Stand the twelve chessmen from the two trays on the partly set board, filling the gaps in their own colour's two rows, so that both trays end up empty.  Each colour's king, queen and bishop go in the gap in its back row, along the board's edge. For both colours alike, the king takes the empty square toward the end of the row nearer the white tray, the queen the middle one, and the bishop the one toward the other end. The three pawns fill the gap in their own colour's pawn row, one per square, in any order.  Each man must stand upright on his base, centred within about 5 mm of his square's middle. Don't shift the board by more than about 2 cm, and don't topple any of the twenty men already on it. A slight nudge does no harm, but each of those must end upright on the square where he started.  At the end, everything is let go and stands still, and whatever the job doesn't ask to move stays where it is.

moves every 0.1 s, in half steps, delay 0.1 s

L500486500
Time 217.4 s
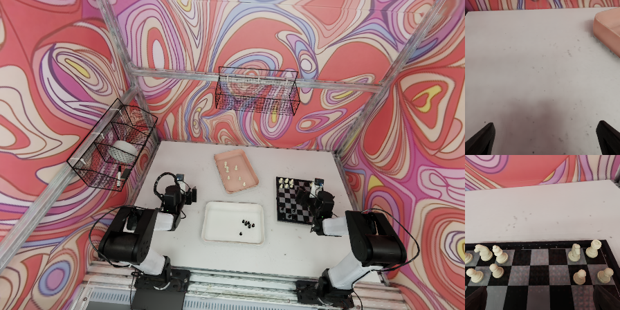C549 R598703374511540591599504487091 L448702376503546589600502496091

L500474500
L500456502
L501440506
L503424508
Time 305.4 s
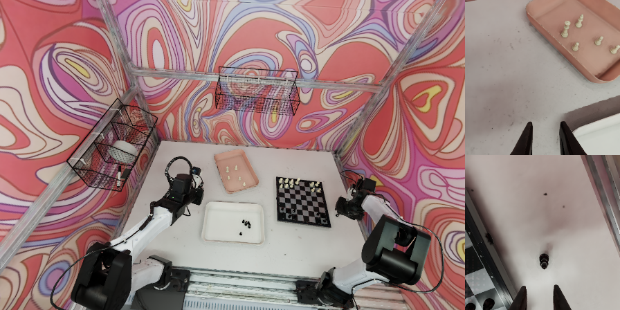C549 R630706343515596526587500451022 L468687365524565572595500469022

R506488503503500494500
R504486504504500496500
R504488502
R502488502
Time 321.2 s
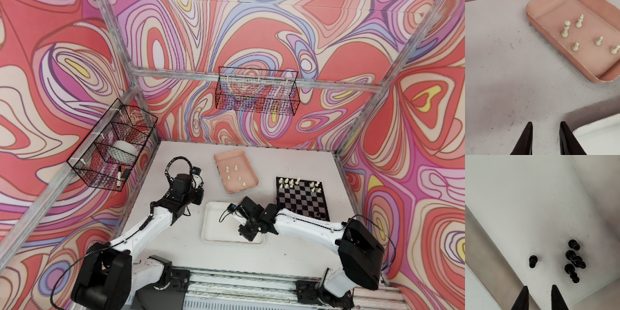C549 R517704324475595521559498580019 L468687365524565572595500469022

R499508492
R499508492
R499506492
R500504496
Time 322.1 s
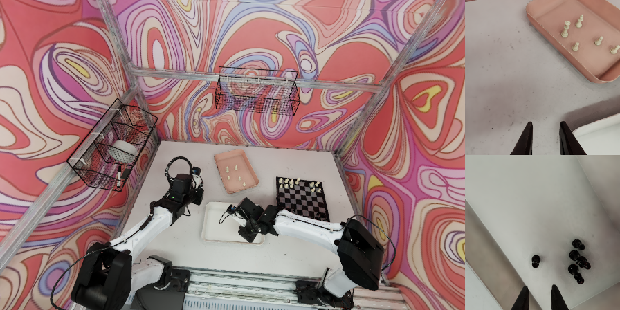C549 R517705324475595520559498581019 L468687365524565572595500469022

R480534500
R484532501
R488524505
R493512507502504504500
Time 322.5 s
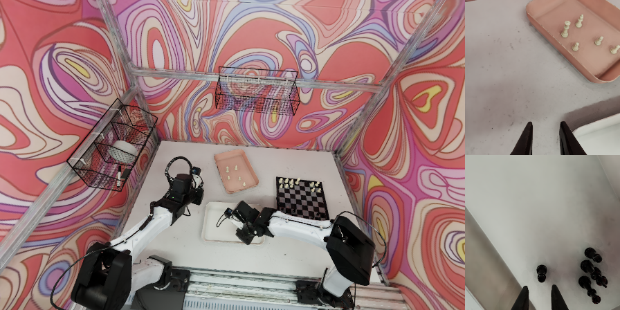C549 R515711323476595519557498582019 L468687365524565572595500469022

R495510507502504504500
R496512504
R496514504
R498512504
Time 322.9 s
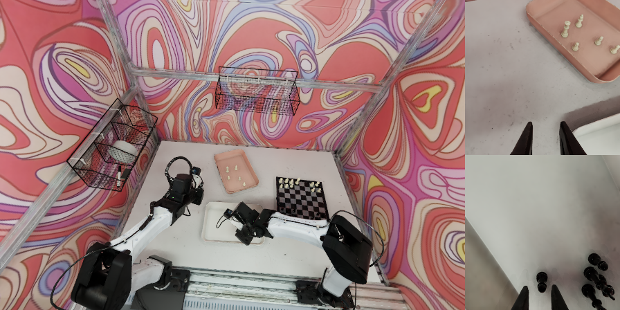C549 R514714323475595520557498582019 L468687365524565572595500469022

R496510504
R496510504
R498508504
R500504502
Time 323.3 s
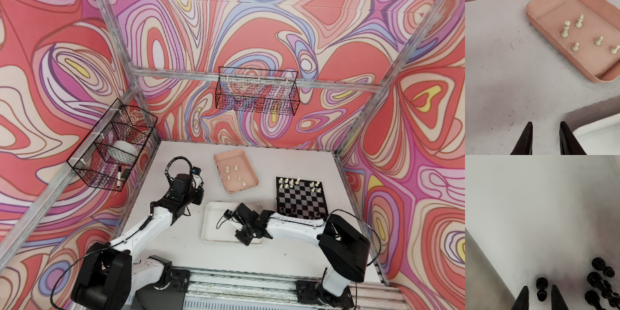C549 R514716323475595520557498582019 L468687365524565572595500469022

hold
hold
hold
R500498502500504500495
R500498502500504500495
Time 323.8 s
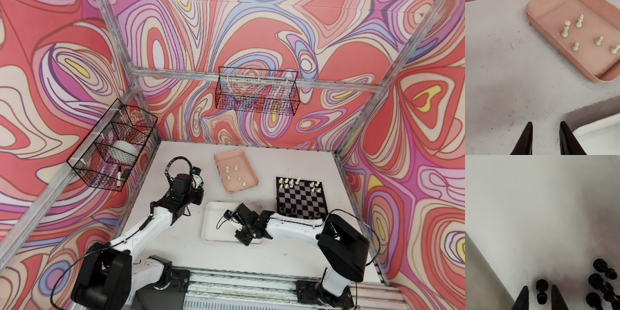C549 R514716323475595520557498582018 L468687365524565572595500469022

R500498502500504500494
R500498502500502500495
R500498502500502500495
R500498502500500500495
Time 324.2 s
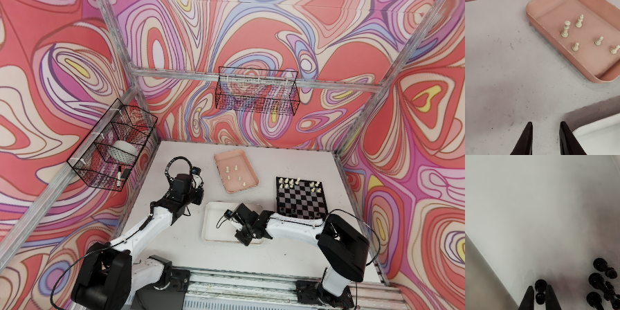C549 R514716323475595520558499581010 L468687365524565572595500469022

R500498502500500500495
R500498502500500500495
R500498502500500500495
R500498502500500500495
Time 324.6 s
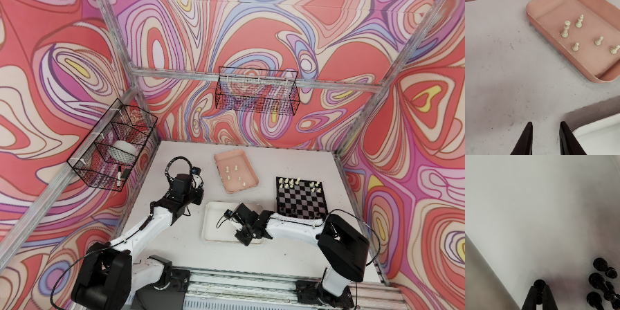C549 R514716323475595520559499581007 L468687365524565572595500469022

R500498502500500500507
hold
R500486500
R500472502
R500454502
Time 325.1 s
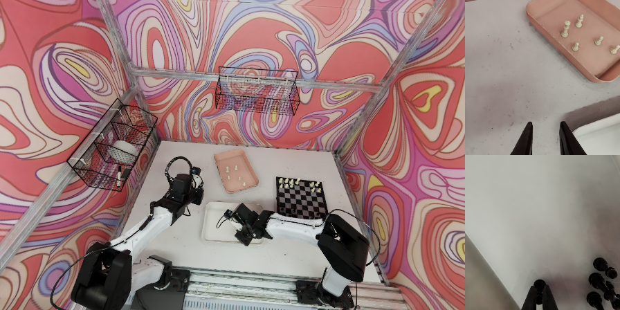C549 R514716323475595519559499581007 L468687365524565572595500469022

R496438502
R498412504
R504394504502502504500
R535390511502512502500
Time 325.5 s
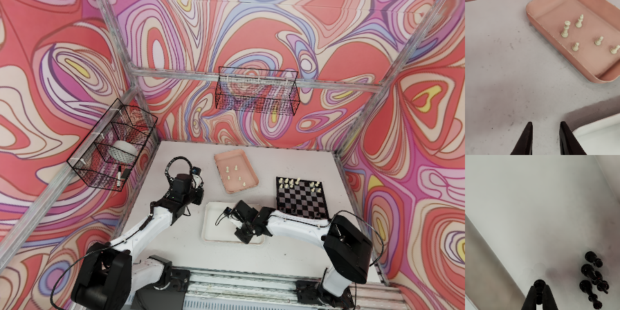C549 R513709324476595519559499581007 L468687365524565572595500469022

R568398516502522500500
R592430520500530498500
R603456525500534498500
R597476523500532496500
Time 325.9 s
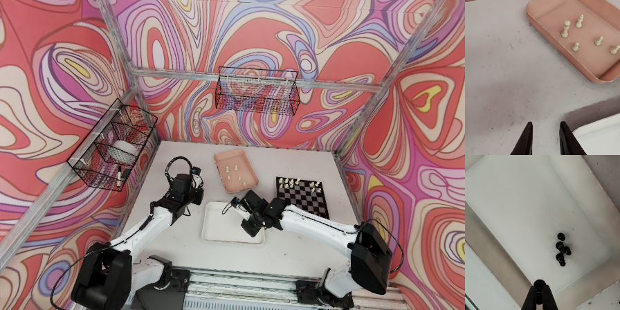C549 R521695327475594523566499575007 L468687365524565572595500469022

R600494519498532496500
R598500519498532496500
R598500519500532496500
R594496519500532498500
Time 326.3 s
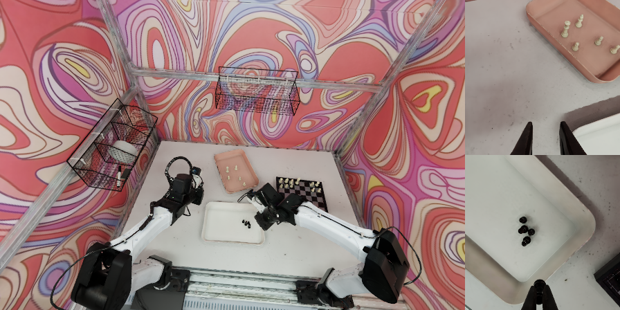C549 R535693331480595525578500562007 L468687365524565572595500469022

R594496519502532498500
R594496519502532498500
R594498519502532498500
R594498519500532498500
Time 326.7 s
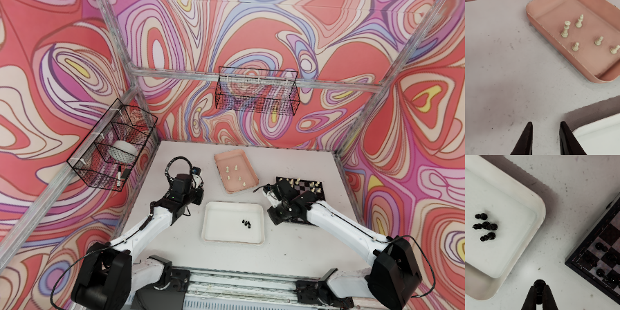C549 R549693336485595529588499548007 L468687365524565572595500469022

R592500518500530498500
R592500518500530498500
R590502516500528498500
R588500516500526498500
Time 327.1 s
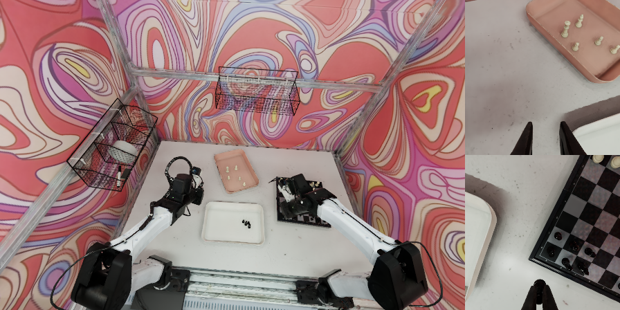C549 R564693340491595531596499530007 L468687365524565572595500469022

R583506512500524498500
R573512511500522500500
R561516510500518500500
R543514508502512500500
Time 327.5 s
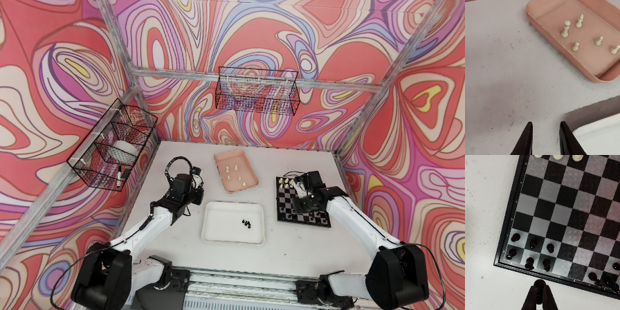C549 R577694343497595531599499513007 L468687365524565572595500469022

R531520509502506500500
R523526508502504500500
R521530508500504500500
R517526506
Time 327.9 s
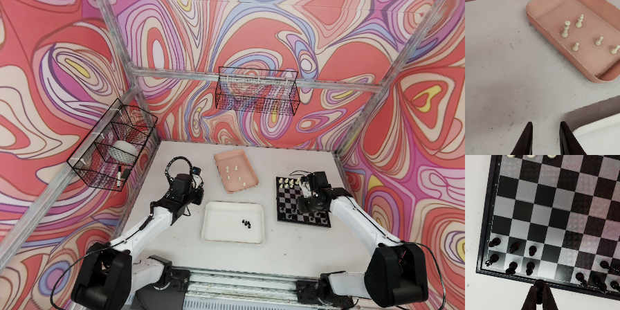C549 R583696344499595532600498507007 L468687365524565572595500469022

R515522509502502500500
R509514505
R506516503
R504520502
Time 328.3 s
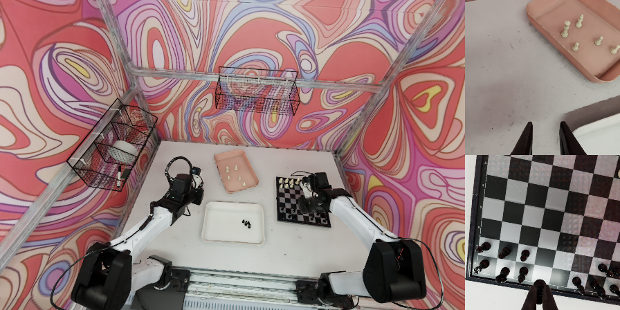C549 R584698345500595532600498505007 L468687365524565572595500469022

R506526501
R504522502
R504516502
R502508504
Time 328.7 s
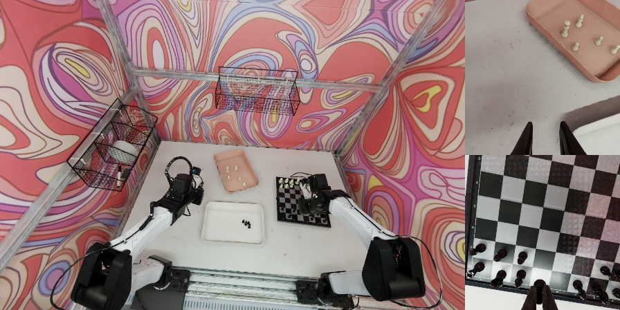C549 R585700345500595531600498505007 L468687365524565572595500469022

R502508502
R502508500
R502508500
R502506498
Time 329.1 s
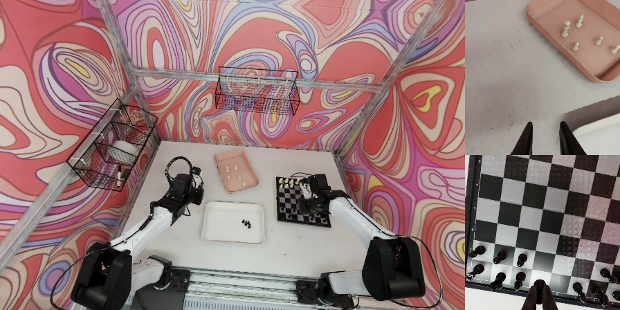C549 R585701346500595532600498505007 L468687365524565572595500469022

hold
hold
hold
hold
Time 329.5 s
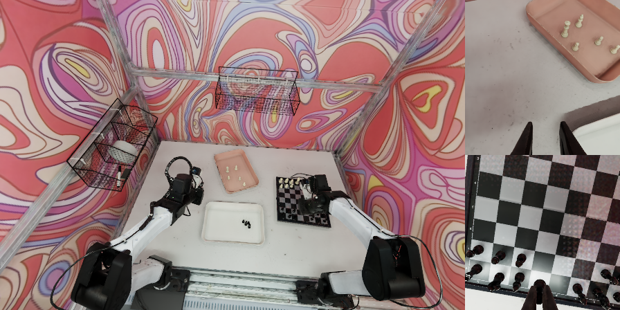C549 R585701345500595532600498506007 L468687365524565572595500469022

R503512506
R505522514
R505522512
R503522510
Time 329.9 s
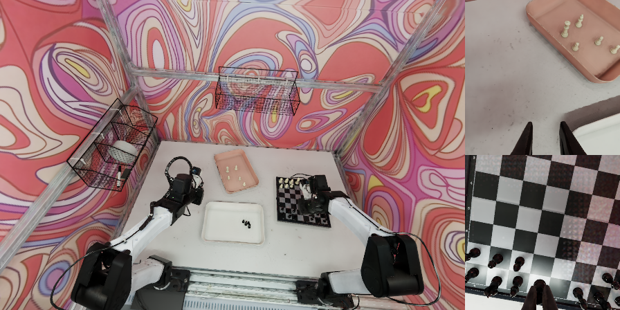C549 R586704346500595531600498506007 L468687365524565572595500469022

R501518508
R501520508
R501516506
R501514506
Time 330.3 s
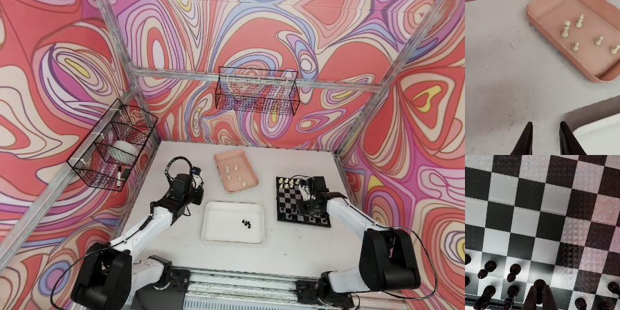C549 R586707347500595531600498506007 L468687365524565572595500469022

R501514506
R500516504
R500516502
R498512502
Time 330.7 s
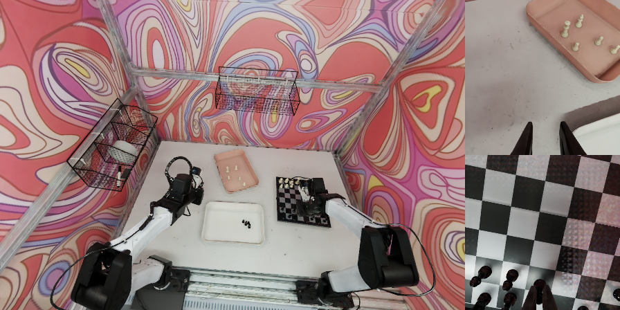C549 R586710347500595532600498506007 L468687365524565572595500469022

R498508504
R498504504
hold
hold
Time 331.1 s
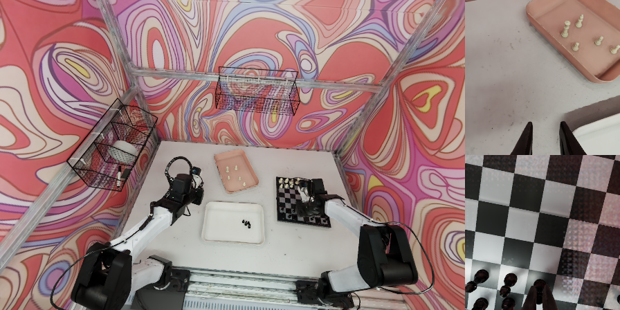C549 R586711347500595532600498506007 L468687365524565572595500469022

hold
hold
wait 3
R500500500500502500514
R500500500500502500512
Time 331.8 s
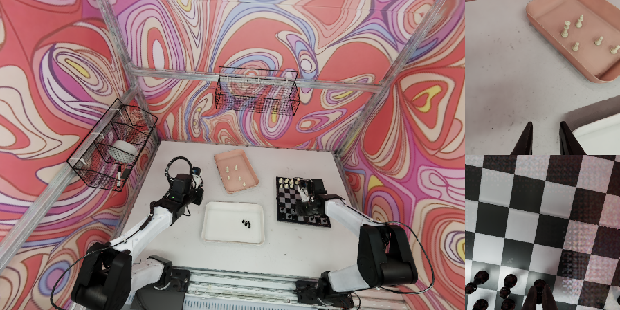C549 R586711347500595532600498506009 L468687365524565572595500469022

R500500500500502500507
hold
hold
hold
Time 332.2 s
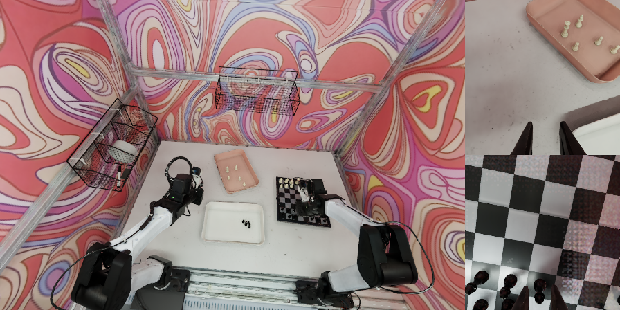C549 R586711347500595532600498506019 L468687365524565572595500469022

hold
hold
R502486500
R502472500
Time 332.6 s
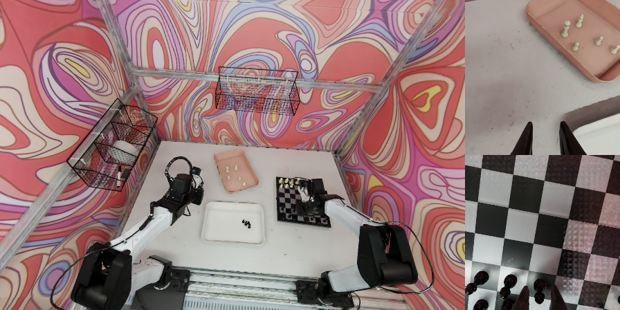C549 R586711347500595532600499505019 L468687365524565572595500469022

R498446498
R494418503502496500500
R466402501506484499500
R439400492504474500500
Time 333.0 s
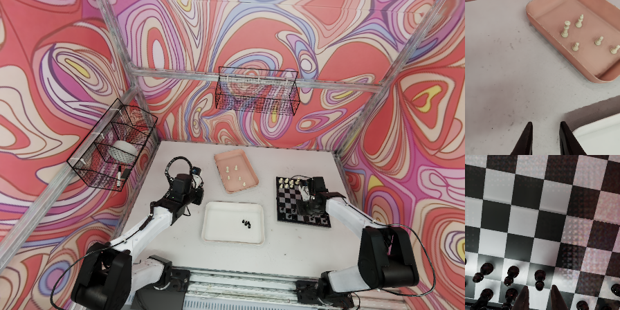C549 R586706347500595531600499505019 L468687365524565572595500469022

R413432476500462500500
R411456470498460498500
R431472474498466498500
R430474480502466500500
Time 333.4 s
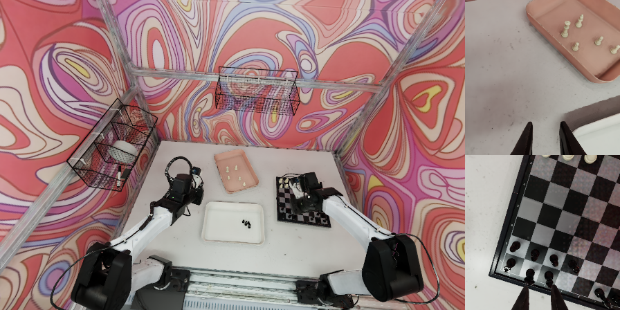C549 R573699345494595531598499522019 L468687365524565572595500469022

R424472485504464502500
R427470491506466501500
R423472491506464501500
R419474491504464502500
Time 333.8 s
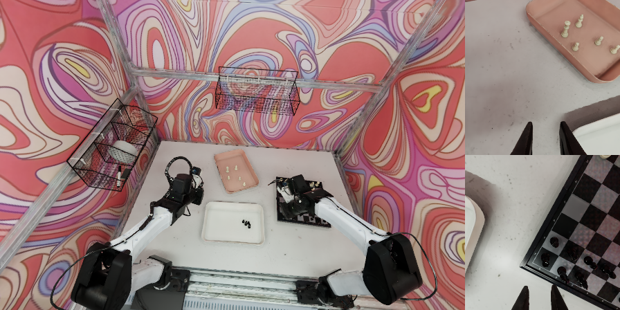C549 R562698341490595529593498538019 L468687365524565572595500469022

R427476491504466502500
R421480489502464502500
R418482487502462502500
R423482489502466502500
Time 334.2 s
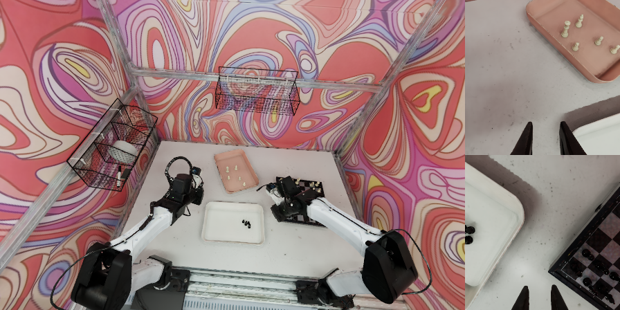C549 R551698339485595527585498553019 L468687365524565572595500469022

R420482487502464502500
R417480488502462504500
R423480491502464504500
R425486489502464504500
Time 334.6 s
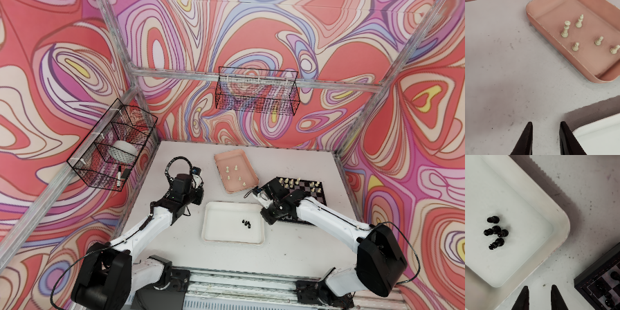C549 R539698337481595524575498567019 L468687365524565572595500469022

R431490490502468502500
R433490490502468504500
R447486497502476504500
R458490500505480506500
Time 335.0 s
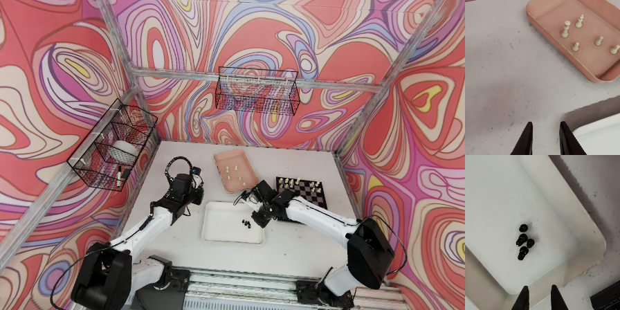C549 R530699334478596520564499577019 L468687365524565572595500469022

R462494504505484506500
R462498502505484506500
R464498501505486506500
R466494503505486506500
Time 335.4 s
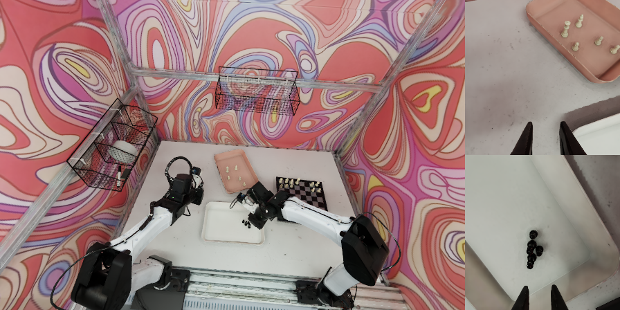C549 R527701334477596519560499580019 L468687365524565572595500469022

R472496503505488506500
R476500502503490506500
R478502502503490506500
R482502502502492504500
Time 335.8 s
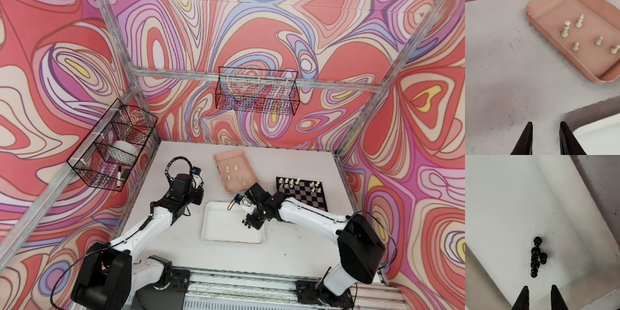C549 R524703334476595519558498582019 L468687365524565572595500469022

R486500499502492504500
R490498497500492502500
R491498495500492502500
R491498495500492502500
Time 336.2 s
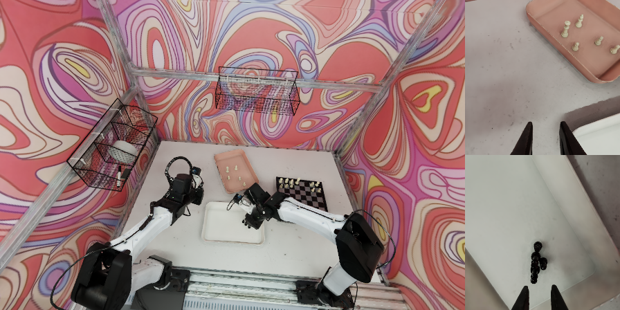C549 R523703335475595520557498582019 L468687365524565572595500469022

R491498495500494502500
R493498495
R496498496
hold
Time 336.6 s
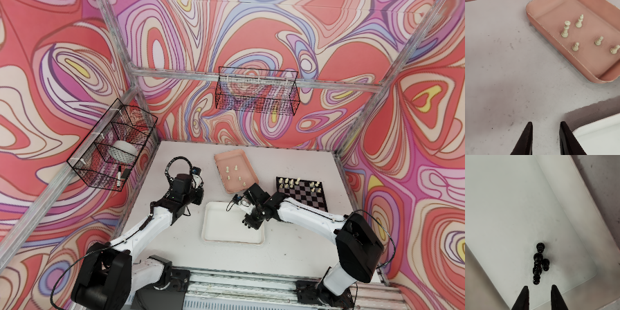C549 R523703334474595519556499583019 L468687365524565572595500469022

hold
hold
R492510503
R485520507
R487520507
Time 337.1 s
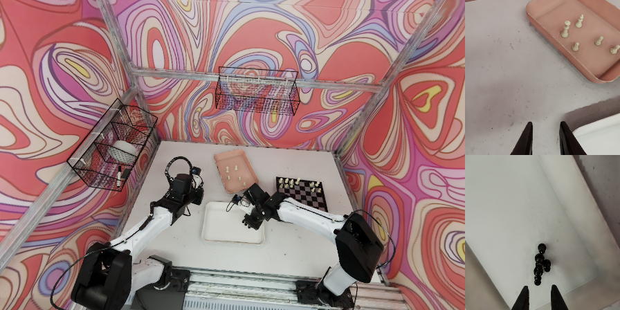C549 R522703334474595519555499584019 L468687365524565572595500469022

R491524507
R493520507
R494522505
R498522502
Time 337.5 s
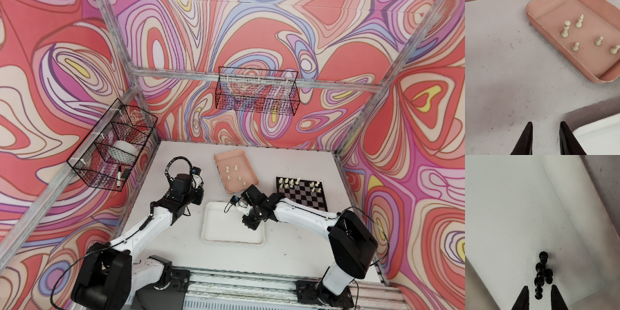C549 R520707335473595519554499584019 L468687365524565572595500469022

R498520502
R498518504
R500518504
R500518502
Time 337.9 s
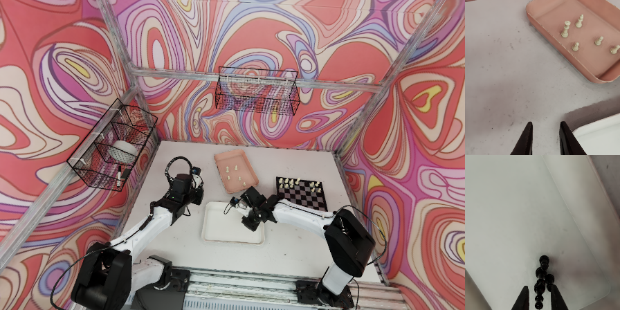C549 R520710335473595519554499584019 L468687365524565572595500469022

R500518502
R500512502
R500508502
R500506502
